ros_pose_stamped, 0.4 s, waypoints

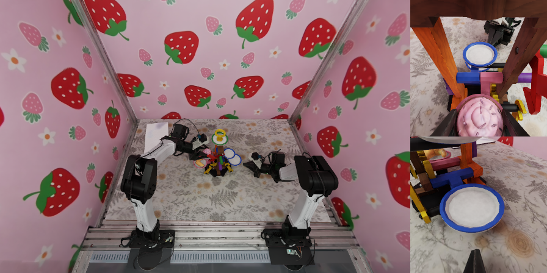R 361 -171 32, 42 82 -38, 89 -45 2, 0. L 376 57 147, 6 -87 -49, -100 -7 1, 51. Camera -118 62 886, 63 0 -78, -1 -100 -1
right_pose: {position: {x: 0.3615, y: -0.1708, z: 0.0324}, orientation: {x: -0.704, y: -0.439, z: -0.479, w: 0.287}}
right_gripper: {position: 0.0000}
left_pose: {position: {x: 0.3762, y: 0.0573, z: 0.1467}, orientation: {x: 0.633, y: -0.586, z: 0.368, w: 0.348}}
left_gripper: {position: 0.0506}

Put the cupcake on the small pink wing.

right_pose: {position: {x: 0.3615, y: -0.1708, z: 0.0324}, orientation: {x: -0.703, y: -0.439, z: -0.479, w: 0.288}}
left_pose: {position: {x: 0.3765, y: 0.0580, z: 0.1446}, orientation: {x: 0.635, y: -0.584, z: 0.364, w: 0.351}}
left_gripper: {position: 0.0660}
